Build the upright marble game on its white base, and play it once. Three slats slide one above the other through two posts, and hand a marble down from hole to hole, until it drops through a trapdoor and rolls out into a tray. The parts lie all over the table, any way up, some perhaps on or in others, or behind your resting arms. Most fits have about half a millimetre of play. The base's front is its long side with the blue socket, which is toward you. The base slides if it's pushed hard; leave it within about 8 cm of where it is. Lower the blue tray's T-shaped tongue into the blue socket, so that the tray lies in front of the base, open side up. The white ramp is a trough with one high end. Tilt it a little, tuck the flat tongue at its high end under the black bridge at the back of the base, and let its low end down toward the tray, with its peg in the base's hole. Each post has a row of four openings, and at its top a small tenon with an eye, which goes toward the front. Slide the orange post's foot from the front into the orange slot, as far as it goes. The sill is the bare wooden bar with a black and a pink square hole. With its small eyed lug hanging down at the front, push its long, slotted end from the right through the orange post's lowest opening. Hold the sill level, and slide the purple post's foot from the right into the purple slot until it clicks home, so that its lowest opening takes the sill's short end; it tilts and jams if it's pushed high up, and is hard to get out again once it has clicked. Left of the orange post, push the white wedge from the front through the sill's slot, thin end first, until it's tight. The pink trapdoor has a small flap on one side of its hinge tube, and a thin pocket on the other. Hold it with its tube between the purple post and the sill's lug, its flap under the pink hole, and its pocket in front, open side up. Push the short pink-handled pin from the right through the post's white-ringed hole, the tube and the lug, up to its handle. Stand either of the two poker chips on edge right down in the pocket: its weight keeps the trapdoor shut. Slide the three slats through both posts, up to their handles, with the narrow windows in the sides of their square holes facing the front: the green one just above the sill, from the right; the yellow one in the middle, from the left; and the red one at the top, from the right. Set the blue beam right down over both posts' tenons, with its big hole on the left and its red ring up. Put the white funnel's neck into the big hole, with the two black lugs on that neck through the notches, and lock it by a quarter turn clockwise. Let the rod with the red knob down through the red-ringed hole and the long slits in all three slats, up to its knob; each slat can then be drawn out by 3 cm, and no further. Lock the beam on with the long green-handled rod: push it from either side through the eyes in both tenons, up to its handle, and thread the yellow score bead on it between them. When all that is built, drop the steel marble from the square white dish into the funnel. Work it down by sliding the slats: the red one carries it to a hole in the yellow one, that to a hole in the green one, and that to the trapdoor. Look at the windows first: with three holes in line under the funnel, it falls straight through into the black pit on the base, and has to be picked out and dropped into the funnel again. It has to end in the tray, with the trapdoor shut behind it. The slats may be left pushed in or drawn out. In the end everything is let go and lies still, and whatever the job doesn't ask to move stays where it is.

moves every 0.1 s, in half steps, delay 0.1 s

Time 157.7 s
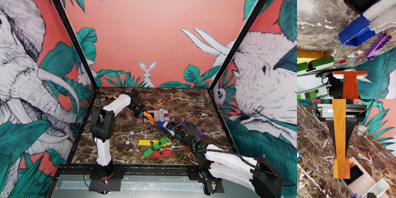C550 R525672342429524566556464574042 L503685362570568480555466576014

R496500498 L515482489502502492490
R496500498 L512482488502502492490
R495500496 L513480490502502492490
R495502496 L513480490502502492490
R495502496 L513480490502502492490
R496502498 L513480490502502492490
R496500498 L513480490502502492490
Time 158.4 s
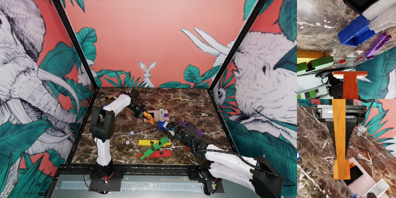C550 R525672342428524566557464574042 L504685362571568480554465576014

R496502498 L511482491502502492490
R495502496 L508486493
R495502496 L502494496
R495502496
R496502498
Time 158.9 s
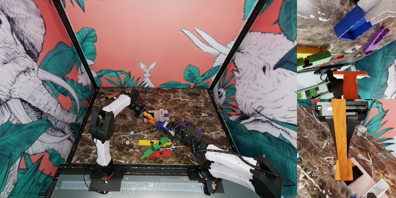C550 R525672342428523566557464574042 L505683361573565480554462575014

R496502498
R496500498
R496502498
R496502498
R496502498
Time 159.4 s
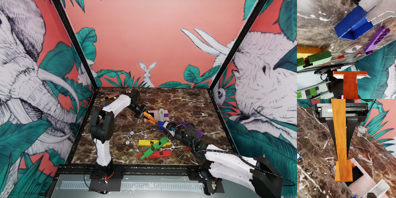C550 R525672341428523566556464574042 L505683360573565480554462575014

R496502498
R496502498
R496502498
R497502499
R497502499
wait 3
R481510516
R463518531
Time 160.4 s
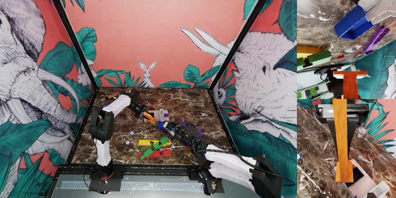C550 R524672341427522565556464575042 L505683360573565480554462575014

R451516543503498501500
R448498547508498505500
R456462540514498512500
R458448536516498516500
R465456532513500513500
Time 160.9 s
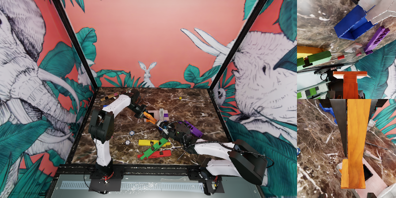C550 R517681347428528564553464576042 L505683360573565480554462575014

R468470528508500509500
R475474521507500508500
R480476521506500506500
R482476520506500506500
R477478520505500504500
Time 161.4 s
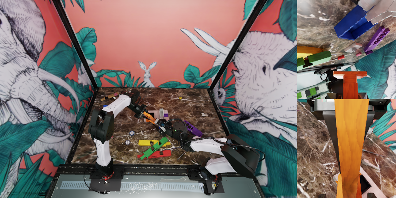C550 R513680351427525564554463576042 L505683360573565480554462575014

R477480520505500504500
R479482519505500504500
R482482517505500504500
R485482514503500505500
R488478512503500505500
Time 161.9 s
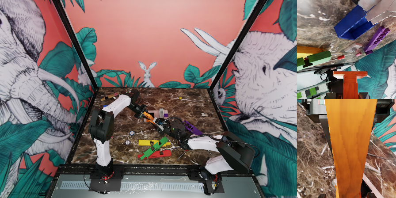C550 R511681353427524564554463576042 L505683360573565480554462575014

R490478511503500505500
R492480510
R491480508
R491482508
R491482508
R491482508
R491482508
R491482508
R492482510
R493482509
R493482509
R491482508
R491482508
R491482508
R491482508
R492482510
R495486508
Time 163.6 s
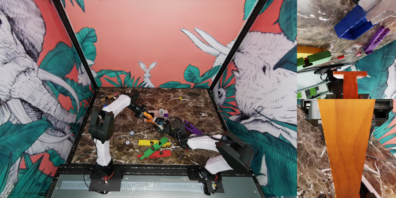C550 R510679354427523564554463575042 L505683360573565480554462575014

R498494504
hold
hold
R498498501500500500460
R498498501500500500460
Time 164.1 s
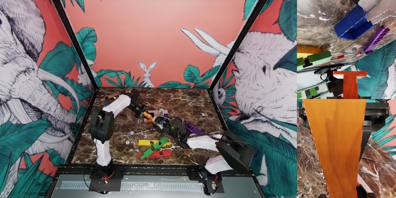C550 R510678354427522564555463575019 L505683360573565480554462575014

R498498501500500500481
R498498501500500500487
R499498503500500500487
R499498503500500500487
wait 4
L500500500500500500516
L502500499501500502516
L502500499501500502514
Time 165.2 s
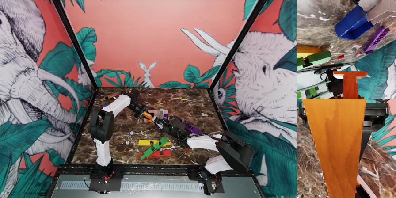C550 R509678355427522564555463575014 L505683360573565480554462575022

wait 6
L498502501
L497502502
L498502501
hold
hold
L497502502
L498502501
hold
hold
hold
hold
hold
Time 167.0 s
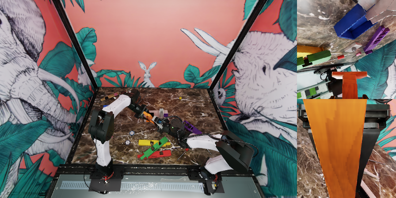C550 R509678355426522564554463575014 L505683360573565480554462575029

hold
hold
L481484507
L464468510
L448452514
